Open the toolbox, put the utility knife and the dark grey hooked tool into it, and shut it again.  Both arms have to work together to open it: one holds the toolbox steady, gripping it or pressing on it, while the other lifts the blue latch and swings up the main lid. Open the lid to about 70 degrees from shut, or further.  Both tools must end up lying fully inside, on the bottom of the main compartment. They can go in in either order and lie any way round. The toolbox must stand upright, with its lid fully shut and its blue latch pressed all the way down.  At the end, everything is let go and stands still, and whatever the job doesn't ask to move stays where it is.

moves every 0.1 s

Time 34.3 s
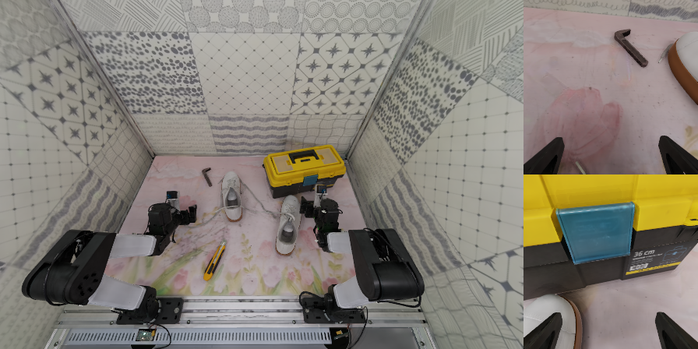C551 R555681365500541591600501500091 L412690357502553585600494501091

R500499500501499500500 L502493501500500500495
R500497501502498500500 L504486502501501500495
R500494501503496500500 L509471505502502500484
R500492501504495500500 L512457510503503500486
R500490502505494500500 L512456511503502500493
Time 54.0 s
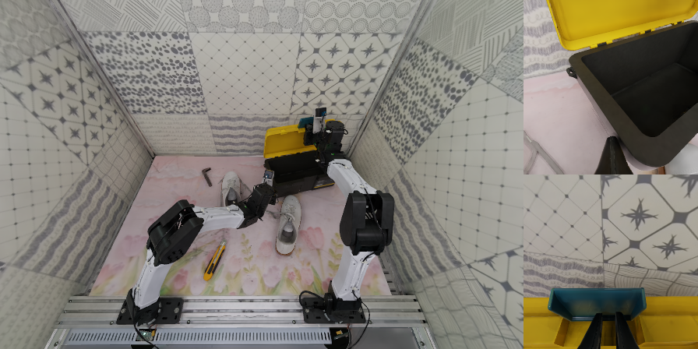C551 R547626419478516596597500523015 L507677377528537589595503469000

R504484471 L479491484
R504476473 L482484487
R504468475504502500500 L485471488503499496500
R504473479503502500500 L486468488503499496500
R505482481 L486474486502499497500
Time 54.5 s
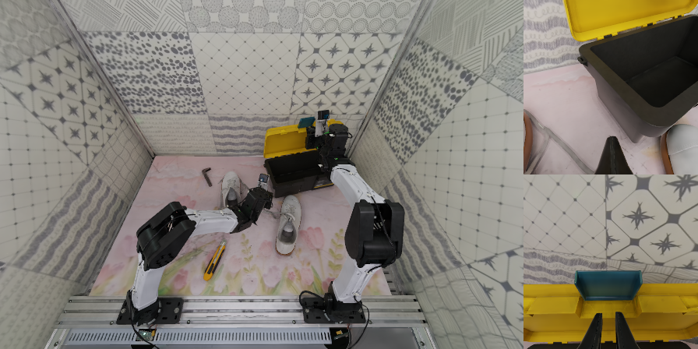C551 R547622412478515596597500523015 L502674372528537588595503469000

R505486486501502500530 L487477487
R504488489501501500530 L488480489
R503488490501501500516 L488483490
R502487490 L488483491
R501485490 L488484490
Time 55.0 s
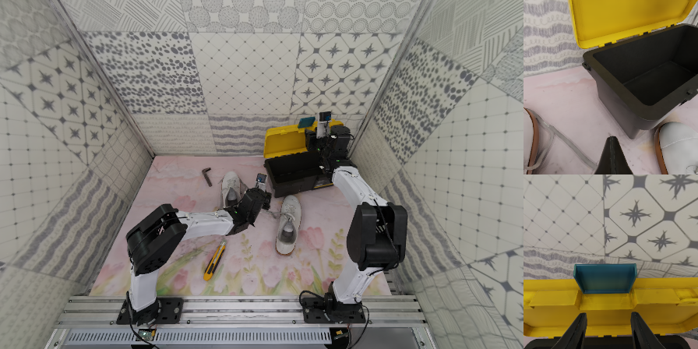C551 R549622410478516596598500522045 L501670369530536589595501468000

R501484490 L487485490
R501484490 L487485490
R501486491 L487488492500497501500
R501486492 L488490494500497501500
R501486492 L488493495500497502500
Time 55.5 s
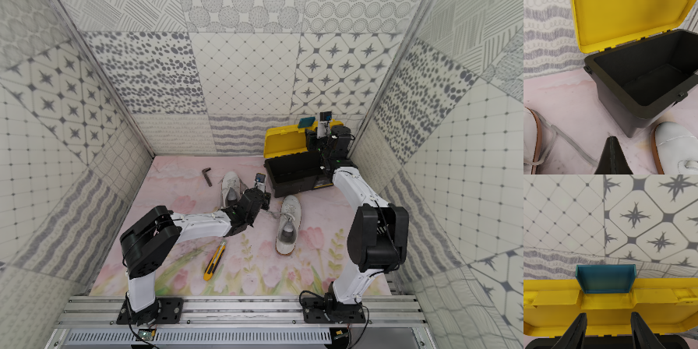C551 R549622410478515596598500522045 L500668368530535589595500468000

R501486493 L489494496500497502500
R501486493 L489494496
R501486493 L489494496
R501486493 L489494496
R501486492 L489494496
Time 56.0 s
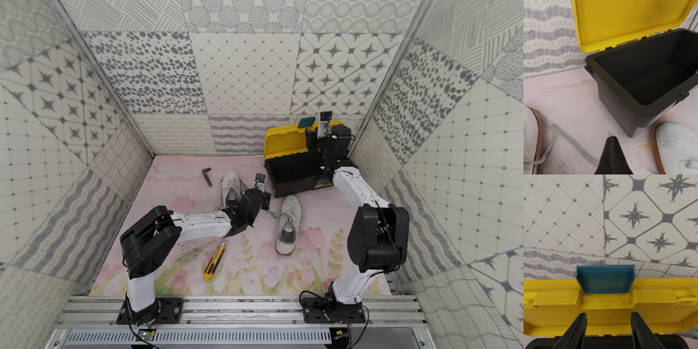C551 R549621409479515597598500522045 L500668367529535589595501468000

R500488493 L489494496
R500492496 L489494496
R500498498 L492493497
L495495499
L497499499
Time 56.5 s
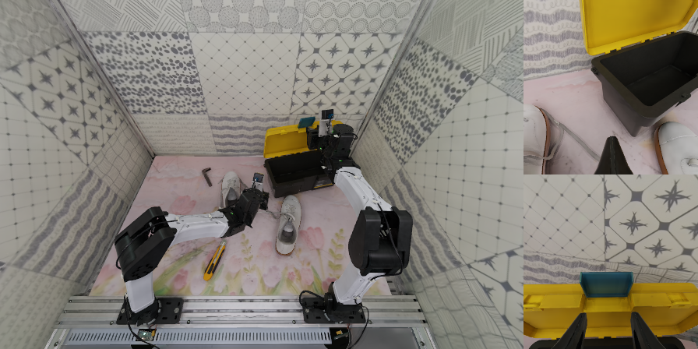C551 R549618408479513597598499522045 L498665367528535590595501470000

L498502499
L499502499
hold
hold
hold
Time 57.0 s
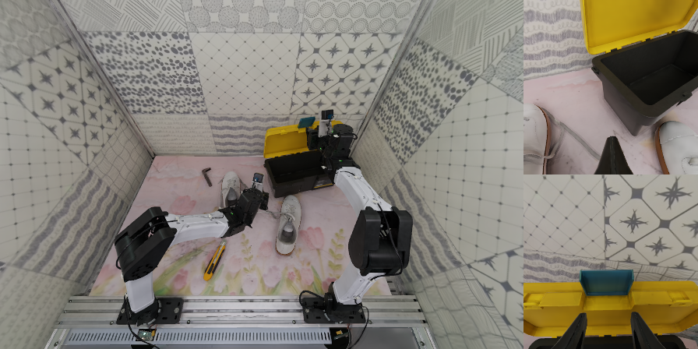C551 R549619408479514597598499522045 L498666367527535590595502470000

hold
R500498500
R500498500
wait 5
R501501493499499502500 L496500496498501500514
R503503487497498504500 L493499492497501501507
R505509474494496509500 L487499482494501501509
R508514466491494512500 L484498476492502502500
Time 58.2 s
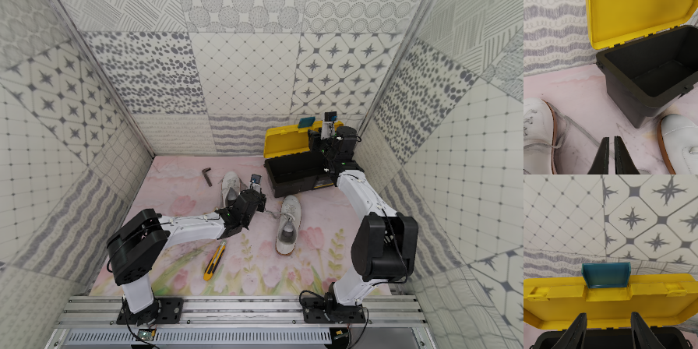C551 R551619403477516596597504522045 L494665363526539588596502471010

R505515470491493512500 L486501477492502502500
R500516469490492513500 L484503474490503503512
R496519467488490515500 L481508470487503504512
R494522469488490514500 L482510470487503504506
R490519470488490515500 L480508468487503504511
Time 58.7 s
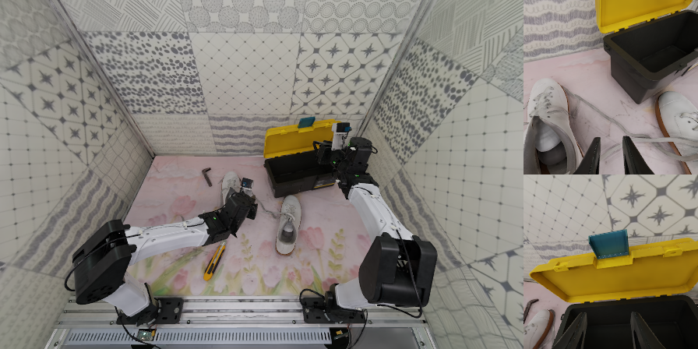C551 R553623390468522592594522527045 L487663353527548584595501469026

R484519470487490516500 L478510466486503505511
R483519474488490515500 L480512469487503505506
R479518474487490515508 L479511467486503505512
R475517475487490516508 L478512464485503506512
R475516478488491514500 L479512467486503506506
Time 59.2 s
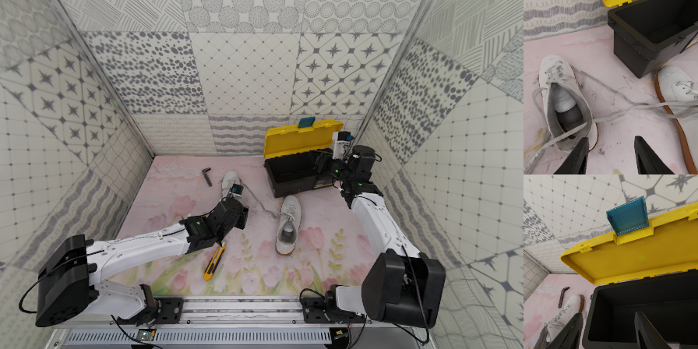C551 R548626379456526586585541532052 L478662341527559576594500467045

R472516477487491515505 L477511466485503506512
R467516477487490516500 L475513464484502506512
R470516479487491515500 L478514467485502506506
R469516478487491515500 L476514464485502507510
R468515477487491516500 L474516462484502507510
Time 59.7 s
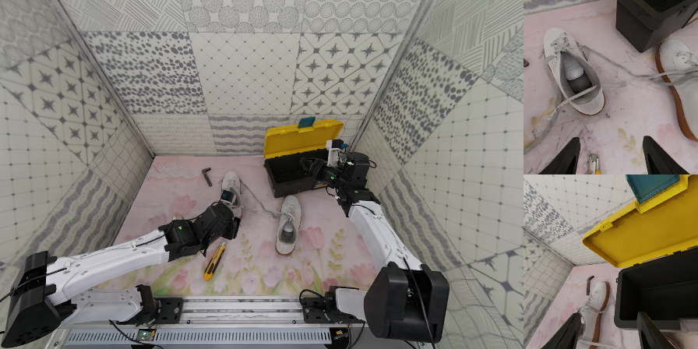C551 R537631370443528577572561532056 L469662328525571565594499465066

R471514478488491514500 L476516465485502507506
R470512477488491515509 L475520465483501507507
R469511477488491516509 L475525464482501508507
R472511479489492514500 L478526468483501508500
R469509478489491515505 L478530468482500509500
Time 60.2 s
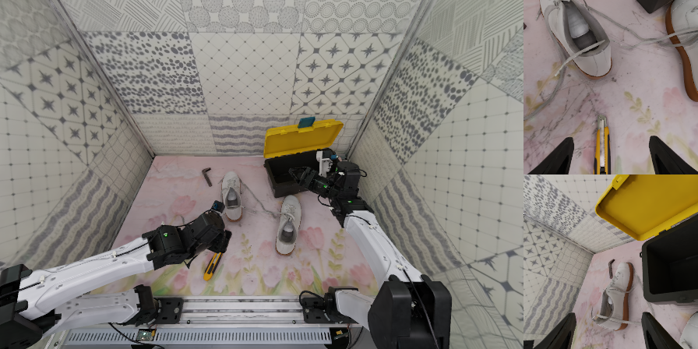C551 R527635362432528568559576527066 L461666317521581554593499464073

R468507477489490516500 L479533469481499509500
R472506481492492514500 L483530474484499508500
R471506479491491515500 L484530475484499507500
R469505478491491516500 L485531476484499507500
R474503482493492514500 L487526480487499506500
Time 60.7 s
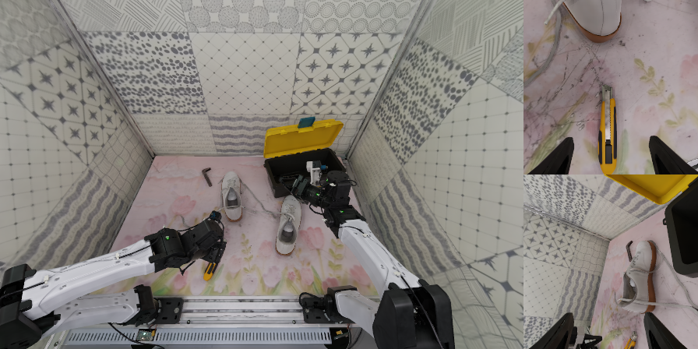C551 R517639353422524558542588520069 L455675309515590540594500466073

R472503480492492515509 L490528484489499505500
R470503478491492516509 L493530488491499504500
R474502481493492514505 L495526491493500504500
R472501482492492515500 L498524495495500503500
R473499485493493515500 L501520498497500501500
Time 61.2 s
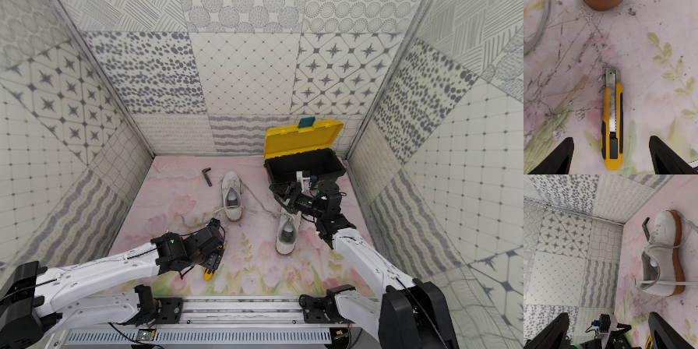C551 R507641345414517549525596511078 L452683305511593534594502466073

R475500486494493513500 L501518499497500501500
R477501494493494512500 L501515499497500501500
R479501502494495511500 L502512499
R478503504494495510500 L501512499
R485503503496496507500 L500511498497500502500
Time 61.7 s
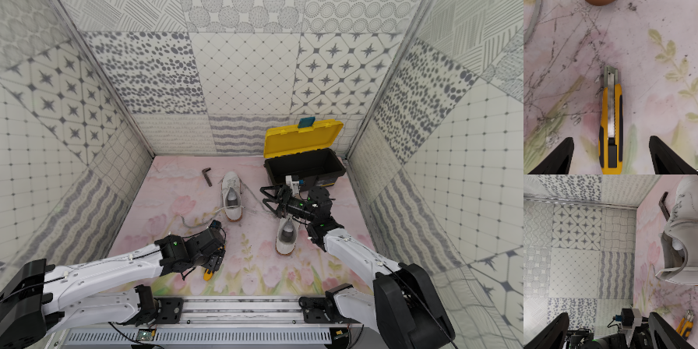C551 R498642342409509541511599503078 L453686305512593534594501466073

R488500503497497506500 L500509498497500502500
R489500504498498505500 L499508498497500502500
R487502505498497505500 L499507498497500502500
R487503506498497504500 L498508498497500502500
R490501506499498503500 L498507497496500502500
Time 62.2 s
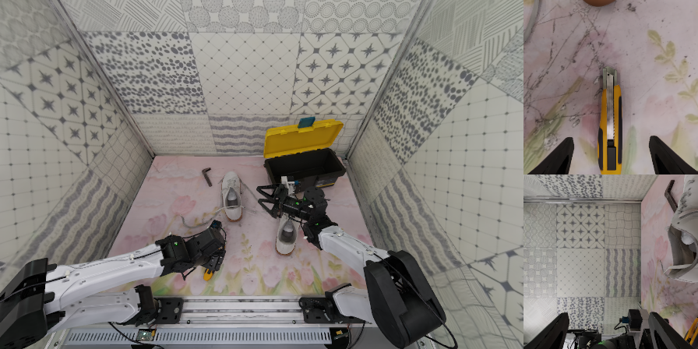C551 R495643343408505539505600498078 L453687306512593534594500466073

R490498505500498504500 L498508497496500502500
R489496506500498504500 L498507497496500502500
R491497506501498503500 L498507498497500503500
R493498506 L498507498497500503500
R495498505 L498507498497500503500
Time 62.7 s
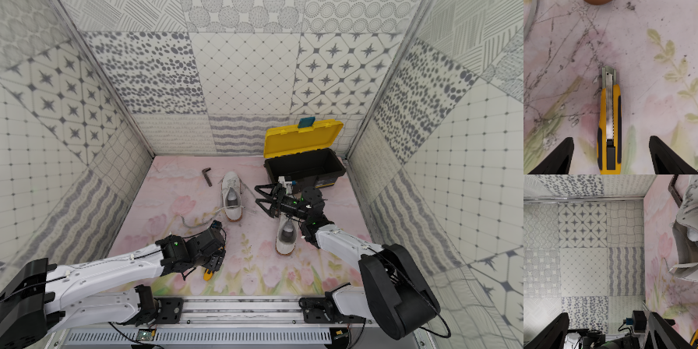C551 R493642343407503537502600497078 L453687305512593534594500466073

R495498504 L498507498497500503500
R496499504 L497507498497500503500
R495499504 L498506498497500502500
R495499504 L498505498497500502500
R496499504 L498504498
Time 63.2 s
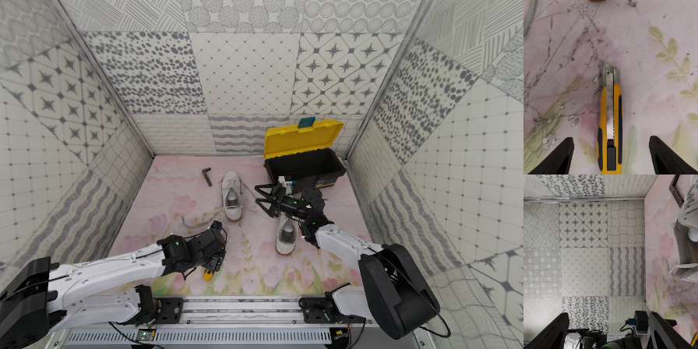C551 R493642343407503537502600497078 L453688305511594533594501466073

R496500504 L498504498
R496499504 L498504498
R496500504 L498504499
R496500504 L498503499
R495500504 L498502499
R496500504 L499501500
R496500504
R496500504
R496500504
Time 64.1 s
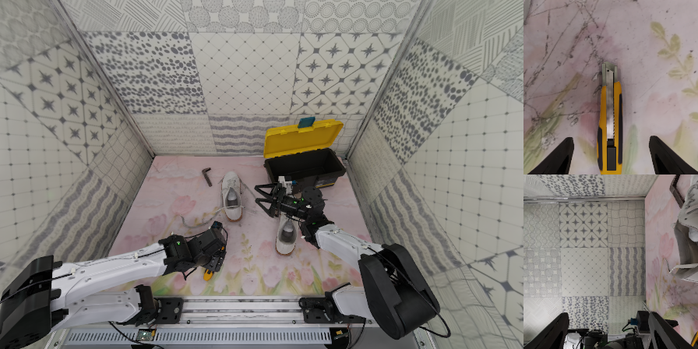C551 R493642343407503537502600497078 L453689305511594532594501466073

R496500504
R496500503
R497500501
R498499500
hold
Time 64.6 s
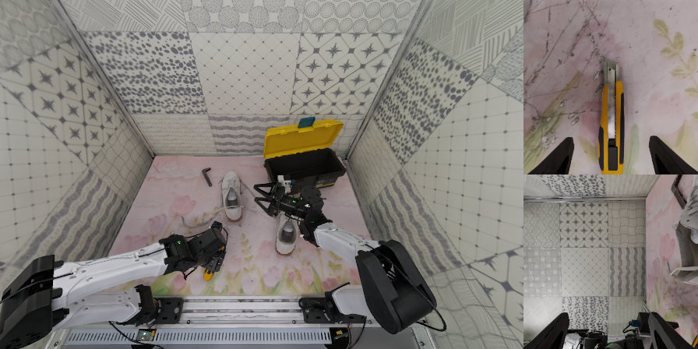C551 R492642344407502537501600498078 L452689305510595531594501466073

hold
L501498500
L501498500
L501501501
L502504501
L502507500
L502509500
L501509499
L500511499
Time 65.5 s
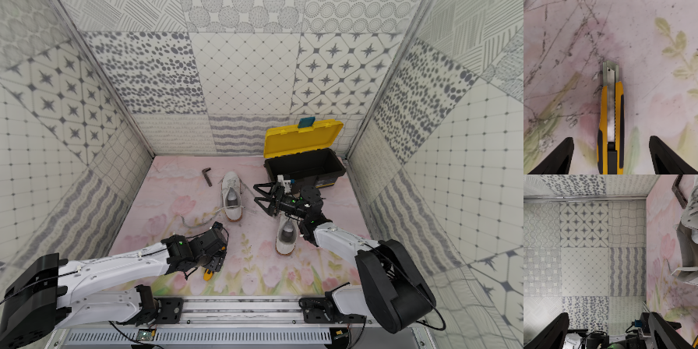C551 R492642344407502537501600498078 L453691305510595531594501466073

L500512499
L500512498
L500512498
L501511499
L501510499
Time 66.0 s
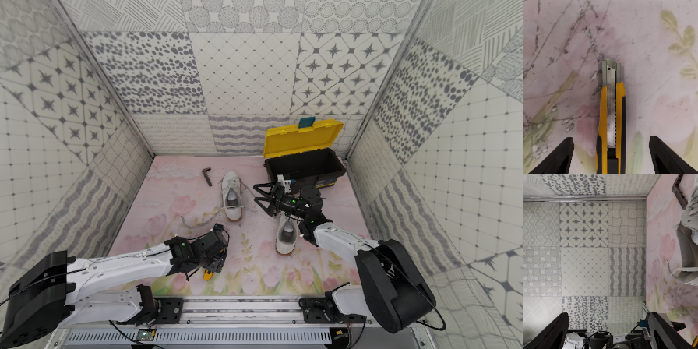C551 R492642344407502537502600498078 L453694305509595531594502466073

L501511498
L500511498
L500511498
L500511499
L501511499
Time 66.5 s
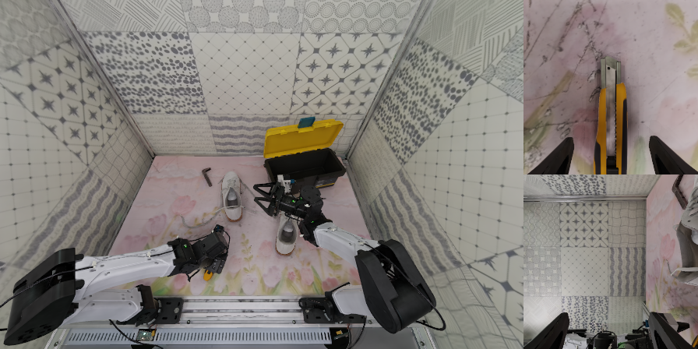C551 R492642344407502537502600498078 L453697305510595531594502466073

L500511498
L500511498
L500512498
L500511499
L500511499
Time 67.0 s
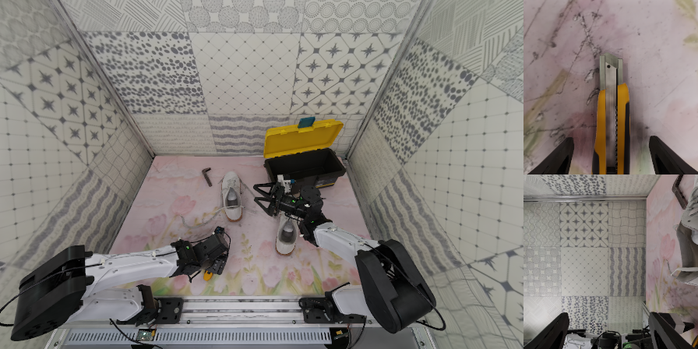C551 R492642344407502537502600498078 L453700305509595531594502466073

L500511499
L500510498
L499511498
L500511499
L500500500
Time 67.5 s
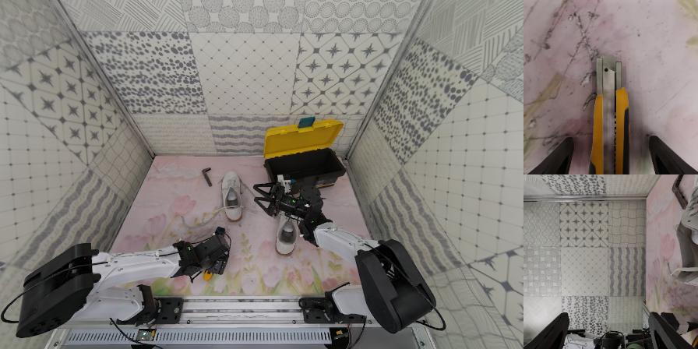C551 R492642344407502537502600498078 L454702305510594532594501466073

L500500500
hold
hold
hold
hold
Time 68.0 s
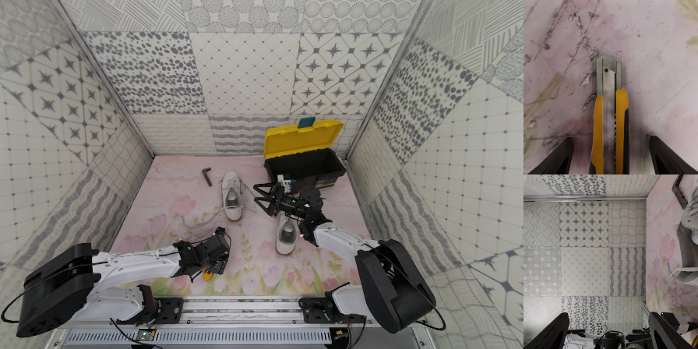C551 R492642344407502537502600498078 L454702305510594531594501466073

L500501499
L500502499
L500502500500500500460
L500502500500500500460
L500502499500500499460
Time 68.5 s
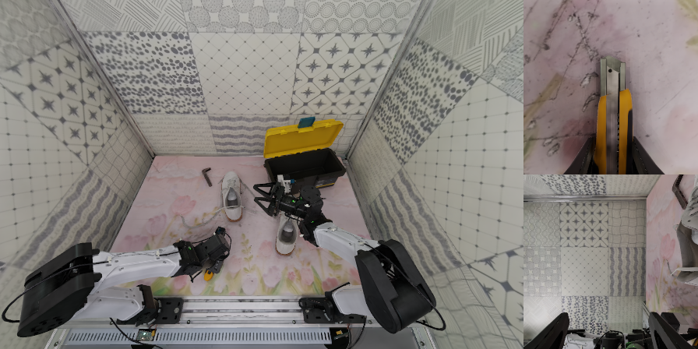C551 R492642344407502537502600498078 L454702305510594531594501466034

L500502499500500500466
L499502499500500500467
L499502499500500500467
L500502499500500500467
L500502499
L500502499
L499495499
L499487498500500499490
L499468498500499497490
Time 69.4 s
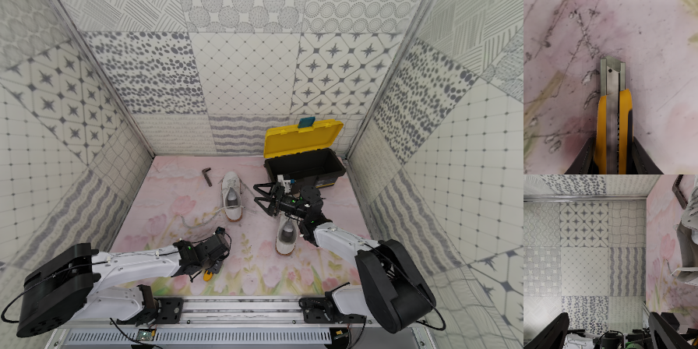C551 R492642344407502537502600498078 L453701305509595530594502466033

L500450498500499495490
L503435502500497490490
L500432502499495488490
L499441504497492486490
L500449505495490484490
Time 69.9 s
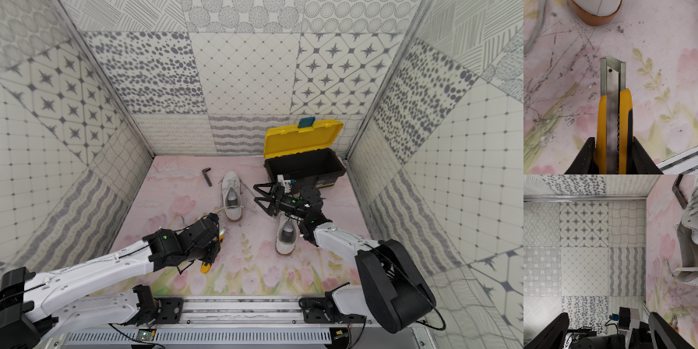C551 R492642344407502537502600498078 L455675308524592532595485473033

L504455508494489482490
L508455510495489479490
L512454513496489477490
L515453515497490475490
L518455518498491473490
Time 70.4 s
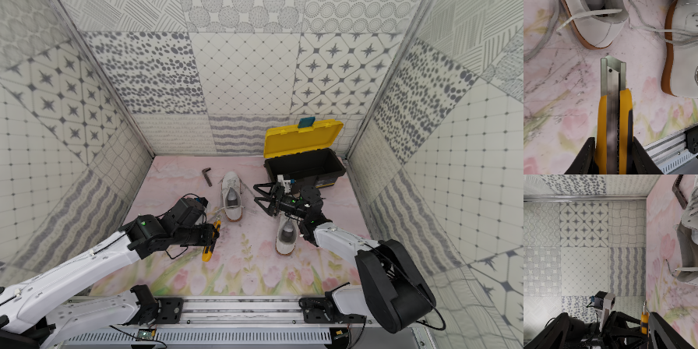C551 R492642344407502537502600498078 L457661315539586532592462490033

L520457520499492472490
L523460525500493471490
L526459529501494469490
L529462534502496468490
L531465537503498468490
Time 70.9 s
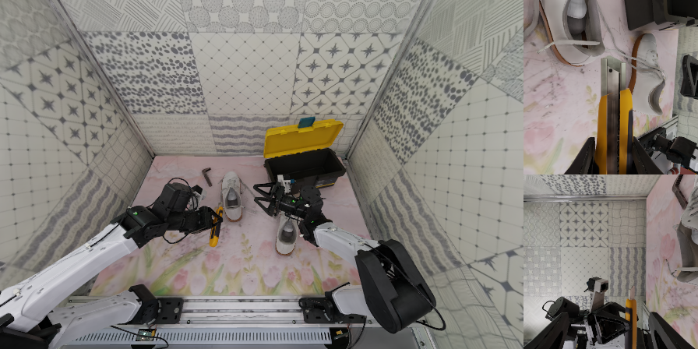C551 R492642344407502537502600498078 L461654324557575533579439502033

L533468539504499467490
L533470540505500467490
L532472540506501466490
L531474539505501467490
L530472539506501467490
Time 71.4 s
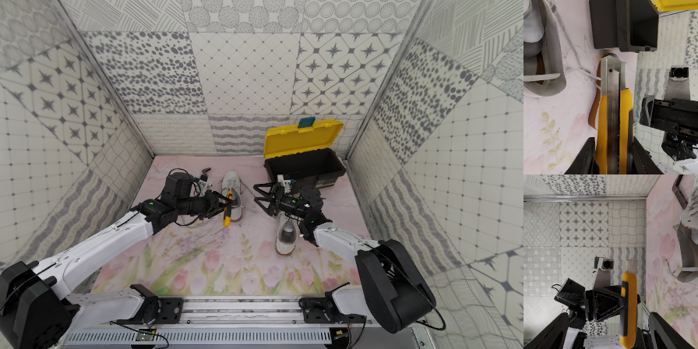C551 R492642344407502537502600498078 L469651339577553536555417507033

L530469539507502466490
L528467537508501467490
L524467533508501469490
L519466523509502475490
L515466519509502477490
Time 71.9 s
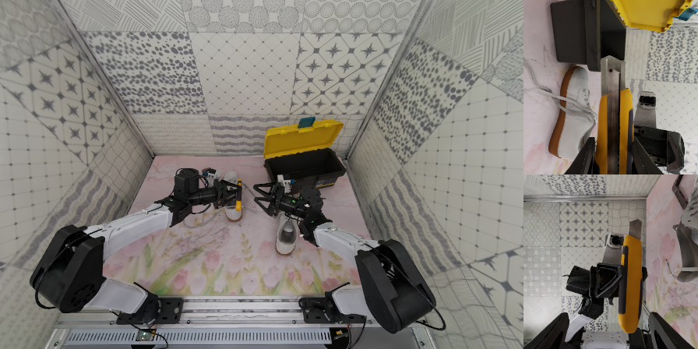C551 R492642344407502537502600498078 L477650353588529538528404509033

L512468515509502480490
L511472514508501482490
L508475509507501486490
L506475507508501488490
L506475506508501489490
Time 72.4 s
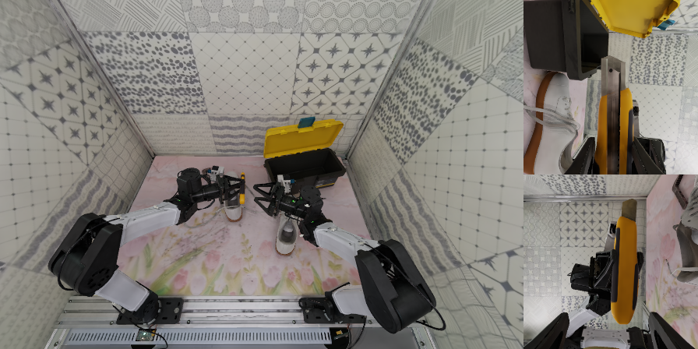C551 R492642344407502537502600498078 L480647358591516539514401508033

L506477507507501489490
L506478507507501490490
L506477506507502490490
L506474506508502490490
L505473504509502491490
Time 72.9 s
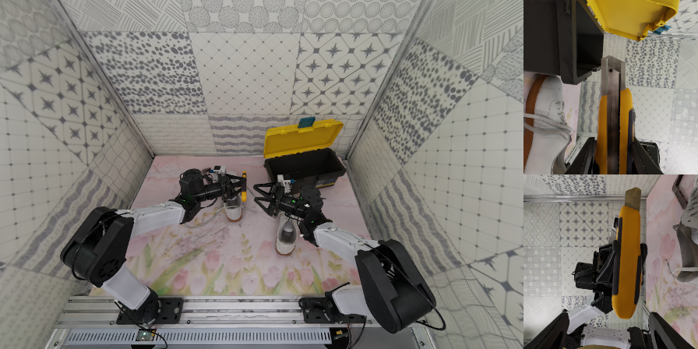C551 R492642344407502537502600498078 L482648361591511539508401510033

L503474502509501493490
L502475501509501494490
L502477500508501495490
L502478500508501495490
L502479500508501495490
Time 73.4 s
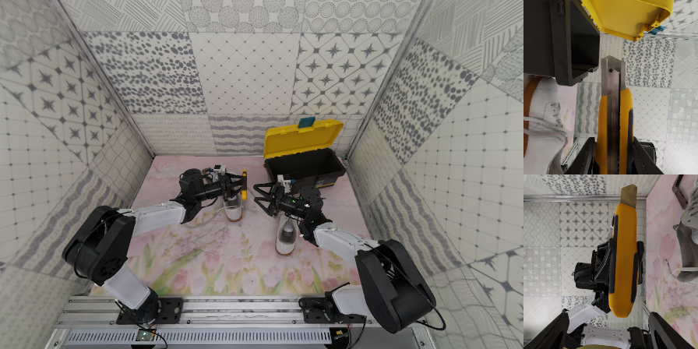C551 R492642344407502537502600498078 L482647361592509539506401509033

L502479500508501495490
L502480500507501496490
L502481500507501496490
L502481500507501496490
L502481500507501496490
L502481500507501496490
L502481500507501496490
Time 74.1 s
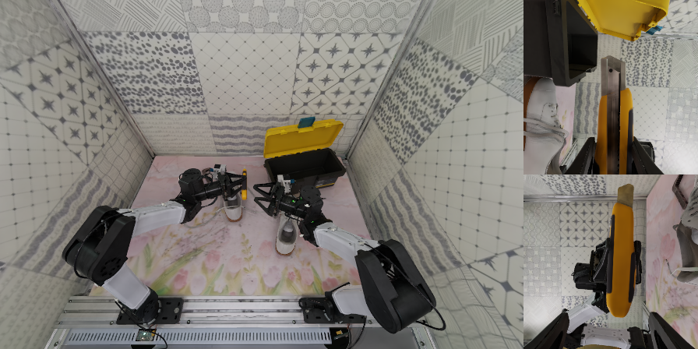C551 R492642344407502537502600498078 L482646361592507539505400507033

L502483500507501496490
L501486499505501497490
L501492499503501498490
L501495499
L501496499
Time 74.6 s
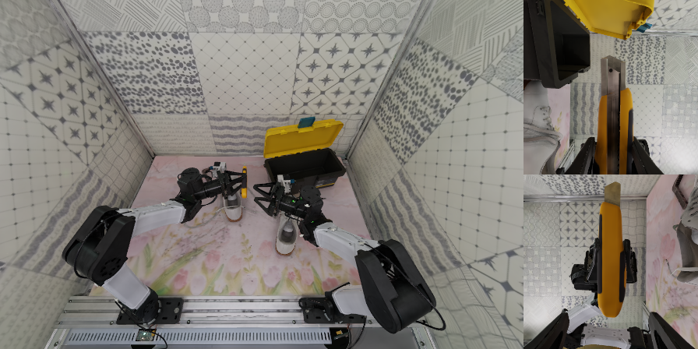C551 R492642344407502537502600498078 L482643361592503539502400503033

L501496499
L500497499
L501497499
L501497499
L501497499
L501497499
L500497499
R494500502 L500497499
R488500505 L500498499
R481500508 L500498499
R478499512 L500498499
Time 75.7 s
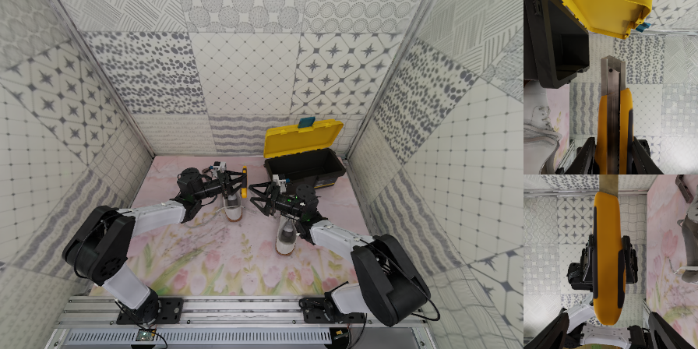C551 R487642344406502534502600498078 L482642361592503539502400503033

R478498514500503500500
R479498515500504500500
R484498513500504500500
R489500512500504500500
R495502509500504500486
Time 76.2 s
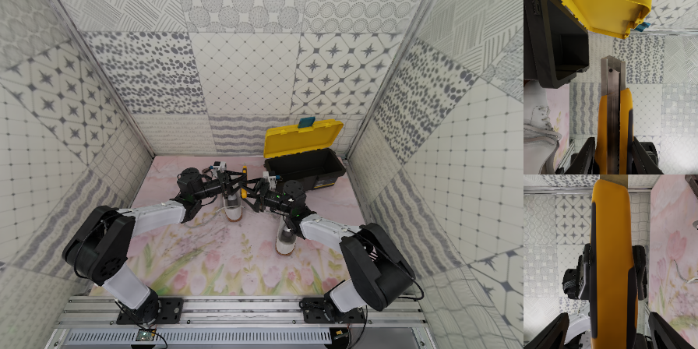C551 R479641347406502533502600499075 L482642361592503539502400502033

R499502507500504500486
R501501505500503500493
R501500504
R501500504
R501500504
R501500504500503500460
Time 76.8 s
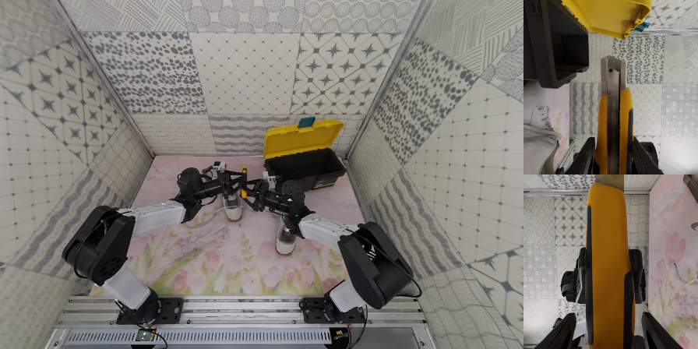C551 R478642348406502534502600498056 L482642361592503539502400502033

R501500504500503500460
R501500503500502500460
R501499503500502500467
R501498503500502500468
R501499503500502500468
R501499503
R501499503
R501499503 L500500500500500500532
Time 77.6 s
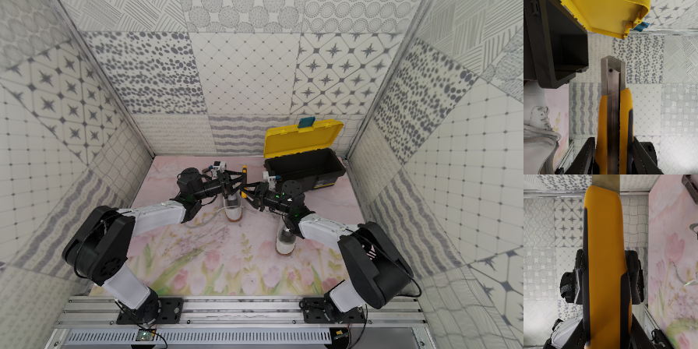C551 R478642348406503535502600498034 L482642361592502539502400502035

R501499503 L500500500500500500532
R501499503 L500500500500500500526
hold
hold
hold
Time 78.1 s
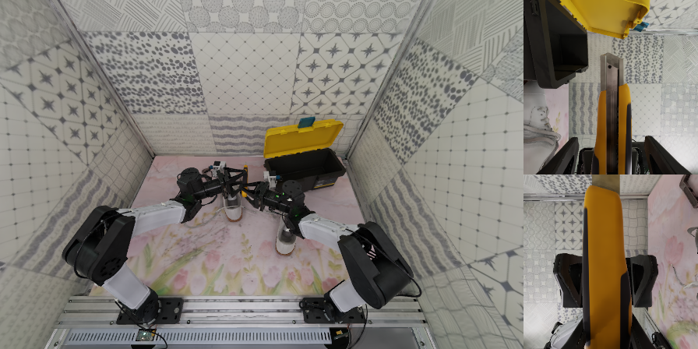C551 R479642349407503537502600498034 L482642361592502539501400502064

L493501497
L486501494
R505499497 L472502490499500502500
R511499494 L461504488499499503500
R514499493 L462507488498499503500
R526499489502498499490 L467514497495497508500
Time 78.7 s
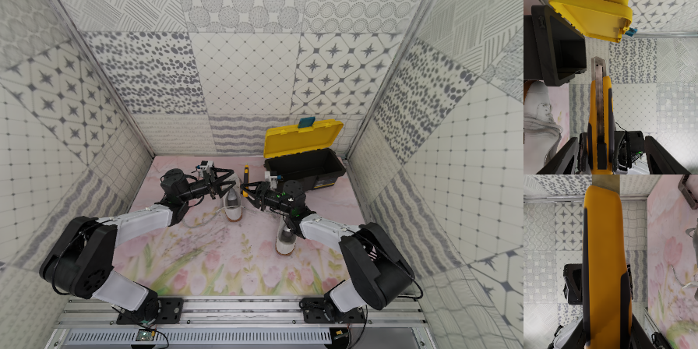C551 R481642349407503538502600497034 L471638359591501541502400499064

R538499485504497497490 L472521506492496513500
R537500484504496497490 L477523510491495515500
R530501489509492492490 L477522518490494518500
R522505495512488487490 L476523522489492520500
R519508501514485483490 L472525527488490523500
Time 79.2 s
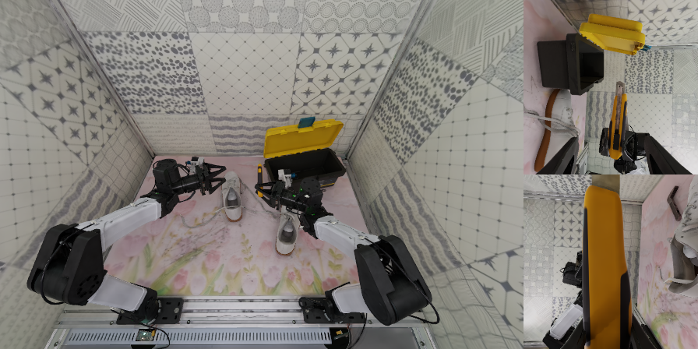C551 R494641350407507536510599506034 L462639365586518547518402505064

R520505504516485482490 L469532528486488525500
R519508504516484481490 L468538528484487526500
R519517503514483480490 L467546528482487527500
R519522502512483480490 L466549527481487527495
R520522501512483480490 L465547526481487527495
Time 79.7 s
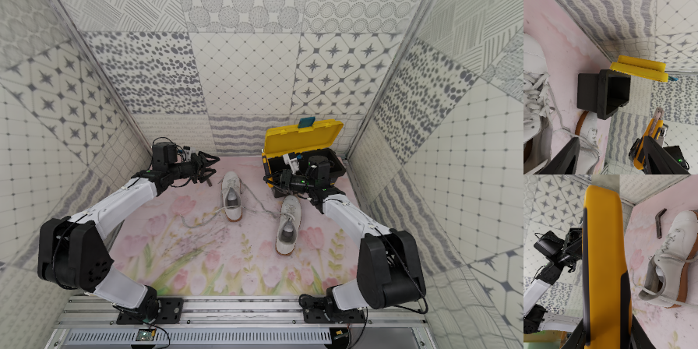C551 R502639358406522527531590531034 L452642378570544556541411518061

R520521498512483481490 L464545524482487527500
R521519497512483482490 L463544523482487527500
R521519496511483482490 L463547520482488528500
R521518495510484483490 L463549518481489529500
R522517496510484482490 L464552513480491529500
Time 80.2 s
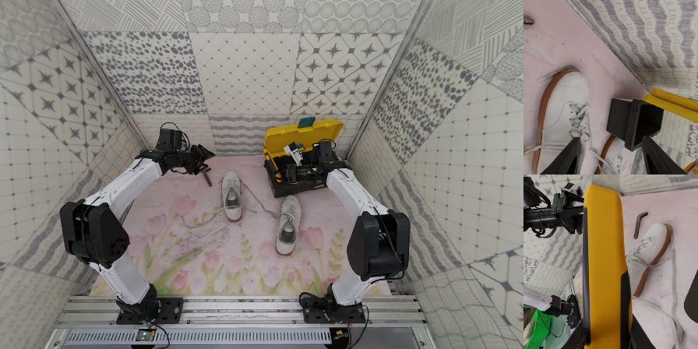C551 R510642365411540519544571555034 L442648390546567558560428535059

R523517497510485482490 L465554509480493529500
R524516498510486482490 L467556504479495529500
R524517498510486482490 L469558500478497529500
R524516498509487482490 L471559497478499529500
R524515500509487482490 L472560493477501529500
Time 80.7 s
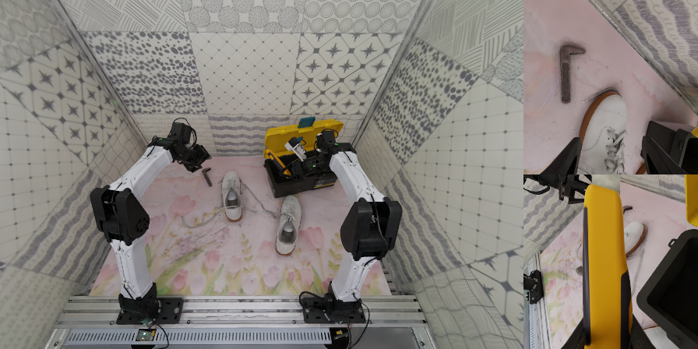C551 R518643371420557517549545575034 L433661398521585548575454547059

R525514501509487482490 L475559489477502528500
R525514502509487482490 L477558488477503528500
R525515502508487483490 L480558488478503525500
R525515502508488483490 L481558491480503522500
R525515502508488483490 L485555491483502517500
